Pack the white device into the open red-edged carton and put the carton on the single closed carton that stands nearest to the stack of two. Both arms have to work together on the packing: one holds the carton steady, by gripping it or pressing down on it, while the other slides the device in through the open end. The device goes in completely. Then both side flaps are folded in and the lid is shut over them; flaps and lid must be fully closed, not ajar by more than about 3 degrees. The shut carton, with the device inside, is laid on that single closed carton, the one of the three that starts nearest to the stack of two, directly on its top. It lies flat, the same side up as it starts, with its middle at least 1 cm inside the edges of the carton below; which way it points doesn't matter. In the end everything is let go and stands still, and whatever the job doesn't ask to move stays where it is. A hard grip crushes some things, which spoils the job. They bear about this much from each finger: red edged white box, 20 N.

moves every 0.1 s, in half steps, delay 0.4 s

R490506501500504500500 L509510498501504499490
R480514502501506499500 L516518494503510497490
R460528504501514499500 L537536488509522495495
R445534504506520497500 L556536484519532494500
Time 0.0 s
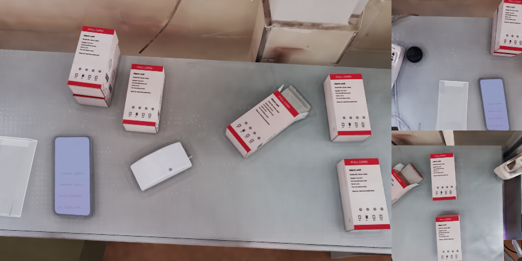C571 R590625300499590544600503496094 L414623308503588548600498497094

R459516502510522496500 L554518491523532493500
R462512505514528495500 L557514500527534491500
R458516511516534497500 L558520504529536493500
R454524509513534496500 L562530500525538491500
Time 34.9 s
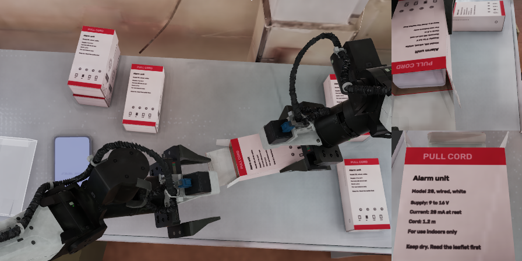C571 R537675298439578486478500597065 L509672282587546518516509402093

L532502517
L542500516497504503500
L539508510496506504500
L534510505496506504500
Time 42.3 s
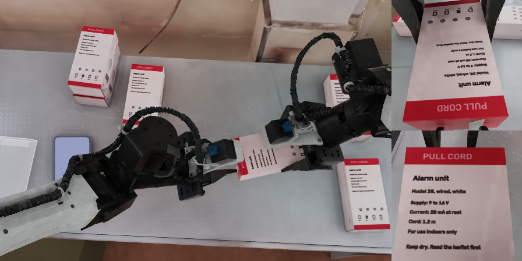C571 R538675298439578486478500598065 L518674292586548519518507402026

R496498498 L501496501
R496498498 L503496500
R496498498 L503496500
R496498498 L501496501
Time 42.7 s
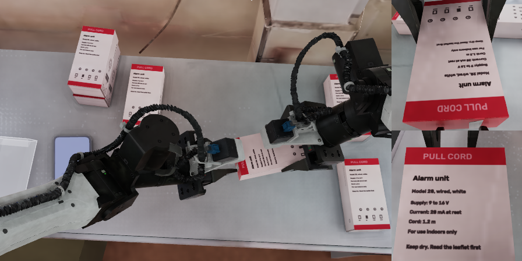C571 R538675298439578486478500598065 L518674292585549518518507402026

R496498498 L501496501
R496498498 L503496500
R496498498 L501496501
L501496501
L501496501
L501496501
L501496501
L501496501
L501496501
L501496501501500499486
L501496504501500499486
L501496501501502499493
L503496500
L503496500
L503496500
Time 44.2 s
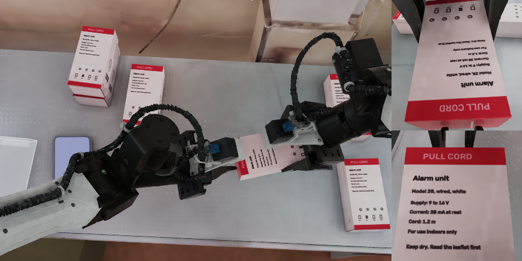C571 R538675298439578486478500598065 L518674293585549519518507402016

L503496500
L503496500
L503496500
L503496500
L496496498499502499500
L488496495497502497500
R496500504500504503500 L464498490492498497500
R494500508500508503500 L440500481486496496500
R486500518501516501500 L415502474485492498500
R489506529502526496500 L398506474483486502500
R500512533502530490500 L405512481483484505500
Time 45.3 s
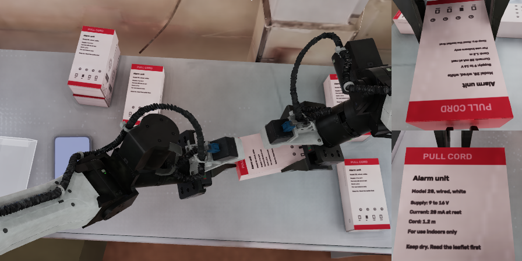C571 R538675298439578486478500598065 L518674293585549519518507402013

R501512537503536489500 L401520479481480512500
R498508540505540488500 L392530473478478517500
R496508544508542488500 L384538470475476520500
R495508551509546486500 L380542468475474520500
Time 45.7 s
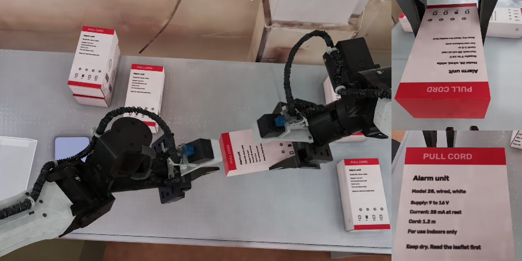C571 R532674299434574488483501599065 L509670291587545520520504402013

R497510556511550485500 L378548467473472521500
R500512562511550482500 L381554464472474523500
R501510567514552482500 L383552463472474523500
R501508572514554482500 L383554460472474523500
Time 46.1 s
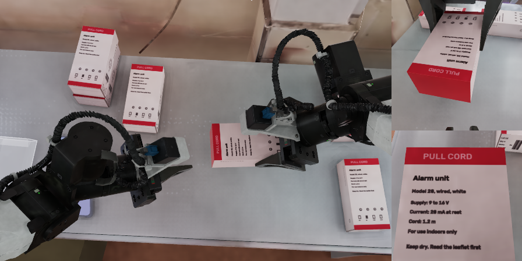C571 R527674300431573494497505600065 L497665290586544527529504404013

R505508571516554482500 L388560456471478521500
R503504575516556482500 L389560452471480521500
R504502580519560483500 L391562448471482521500
R506500581521558484500 L399560445471484518500
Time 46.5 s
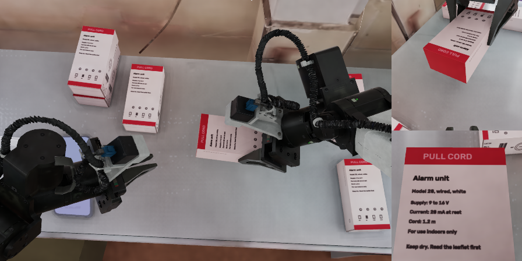C571 R521674302432573502512509599065 L483661290581545538541503409013

R506498584522560486500 L404550447472486517500
R505496587522562486500 L408542449475486514500
R507496588522560486500 L418530450478488512500
R500498592522566486500 L427520452481488506500
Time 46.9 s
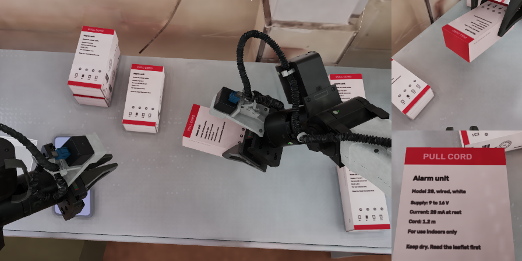C571 R516676304435576511529511595065 L467659289574548548553503415013

R492500599522572486500 L433518456481488503500
R478502604523578487500 L455520459483492502500
R470498610525582489500 L479526459480498499500
R464490616529586490500 L505530458479506498500
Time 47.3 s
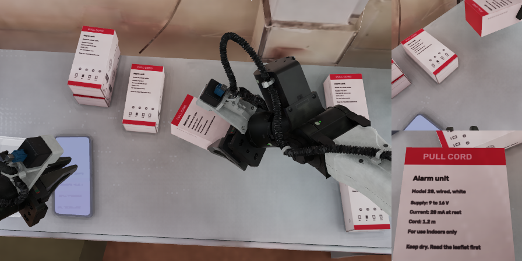C571 R511676307440577521545511589065 L451659288564553556564504423013

R464484616532586490500 L509530462480504496500
R466484614532588490500 L507528466482502495500
R467484610532588490500 L506526468482500495500
R475488606530588489500 L506526468482500495500
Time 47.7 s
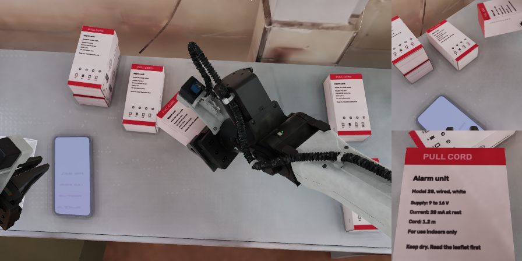C571 R502680308451582530564511576065 L442658287558554561569507428013

R481494598528588486500 L504526469482500495500
R490496593528582486500 L504524472483500496500
R500496586528574486500 L504522475486500496500
R514494581528564486500 L505518479489500497500
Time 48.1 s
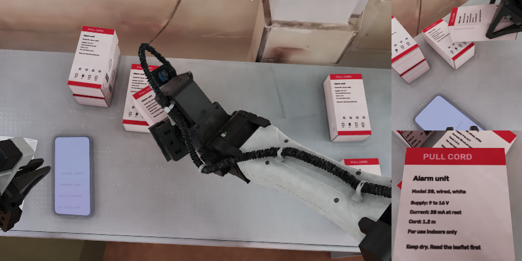C571 R488682314462582542582508557065 L443658287559555560568507427013

R524496578529554487500 L504516486490500498500
R527498575529544487500 L502514490492500497500
R529500571530538486500 L502512496
R529498568530532486500 L500508497
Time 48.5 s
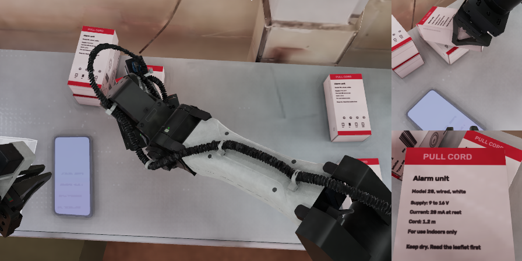C571 R477684318475583550594507535065 L443659284559557557568503427013

R536504564529530484500 L500504500
R541508560526526484500
R541514560525524483500
R542516559525524483500
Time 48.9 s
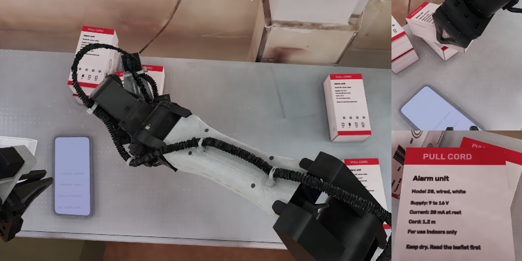C571 R474685321480583553597508524065 L443661283560558556568500427013

R542518559525524483500
R542522559525524483500
R544520560523524484500
R545520559523524484500
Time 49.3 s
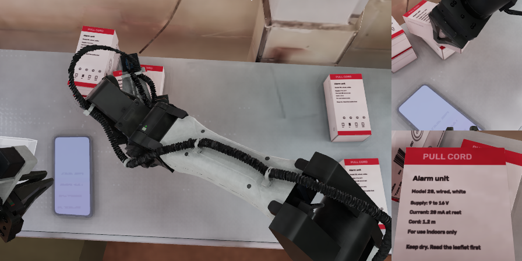C571 R474685321481582554597507523065 L443661283560558555568499427013

R544520557522522483500
R544520557522522483500
R544520557522522483500
R544520557522522483500
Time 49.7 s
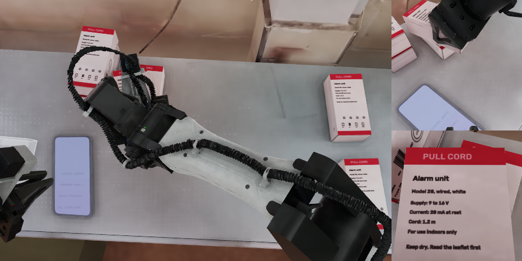C571 R473685321481582555597507522065 L443661283560558555568499427013

R541516549521520484500
R542504543519518485500
R540504539516518485500
R542504538516516485500
R541504536516516485500
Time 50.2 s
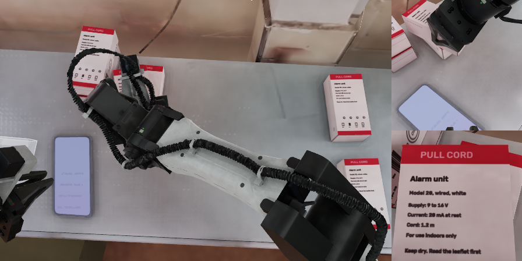C571 R473687322483581556598506521065 L443661283560558555568499427013

R541504536515516487500
R541504536515516487500
R539504535515516487500
R539504532512514486500
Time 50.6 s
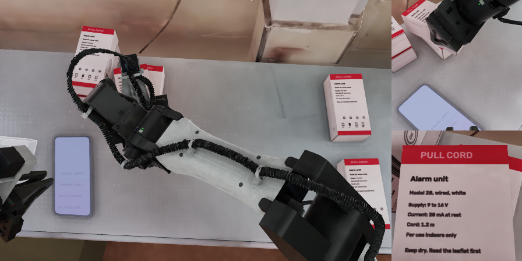C571 R473687323483580557598505521065 L443661283560558555568499427013

R539504532512514486500
R538504530512514486500
R519502512505506493523
R499500493496498501523
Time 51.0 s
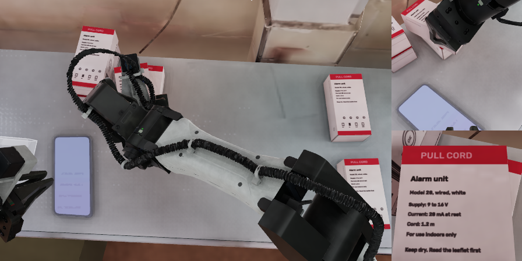C571 R473687324484579559598505520065 L443661283560558555568499427013

R496494493496498501512
R497480494
R504472499
R507466502507502496500
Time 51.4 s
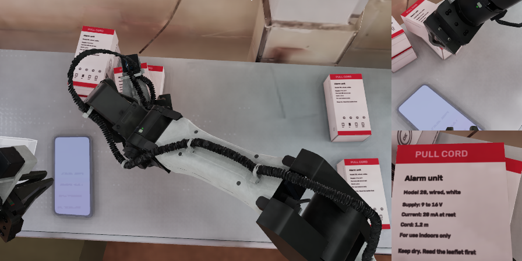C571 R474689324485580558598504520081 L443661283560558555568499427013

R511448501509504495500
R514430501509504495500
R517400495509504495500
R520368493511504498500
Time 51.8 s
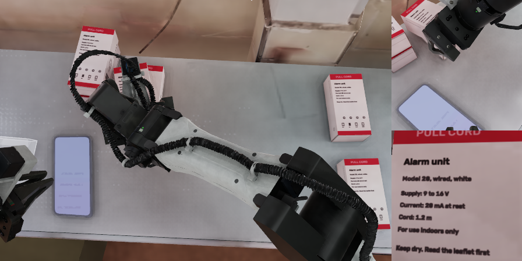C571 R473691322482583553597507522087 L443661283560558555568499427013

R526342484514504501500
R525352489515504502500
R525336486518504505500
R518350487518504505500
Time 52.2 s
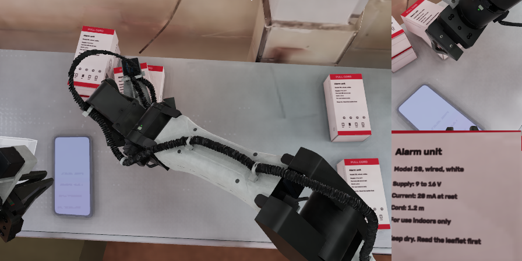C571 R474690321485585551598504521087 L443661283560558555568499427013

R519362485518504505500
R518382490518502505500
R517402495517504504500
R514414498517504504500
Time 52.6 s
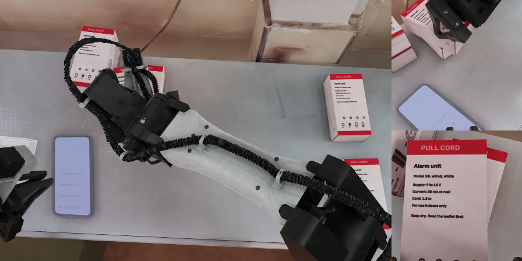C571 R476679319485585551598505521087 L443661283560558555568499427013

R513420499517504504500
R510418502517504504500
R510418502517504504500
R510420505518504505500
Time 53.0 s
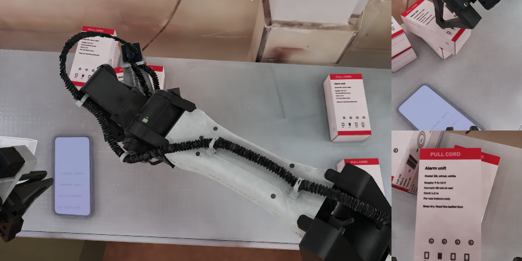C571 R477673317484585551598505521087 L443661283560558555568499427013

R508434506517504504500
R510458508513504502500
R505488506
R503508503
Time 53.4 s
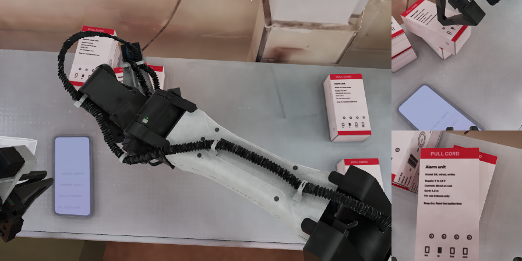C571 R477670317484584552598505521087 L443661283560558555568499427013

R501514501
R500514500
R499514499
R499514499
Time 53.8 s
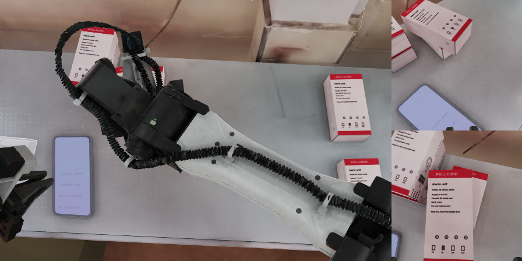C571 R478661318483580558598506520087 L443661283560558555568499427013

R499512499
R499512499
R499512499
R499512499
R499512499
R499512499
R499512499
R499512499
R499512499
R500512500
R500510500
R499508499
R499504501
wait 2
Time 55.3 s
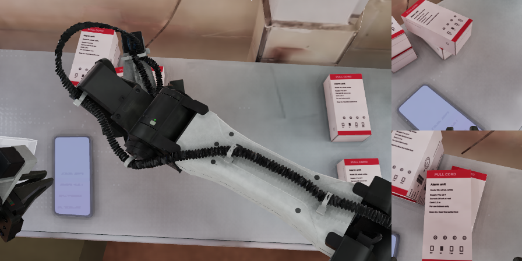C571 R479662318484580558598505520087 L443661283560558555568499427013

hold
hold
hold
hold
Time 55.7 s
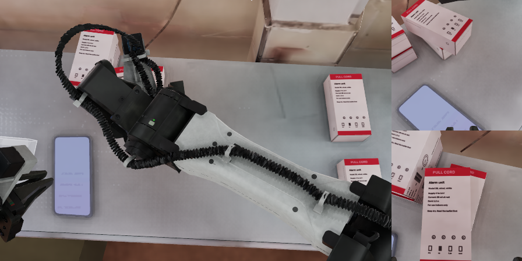C571 R479663317485580558598505520087 L443661283560558555568499427013

hold
hold
hold
hold
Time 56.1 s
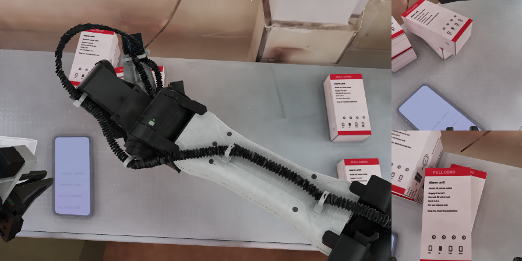C571 R479663317485580558598505520087 L443661283560558555568499427013

done
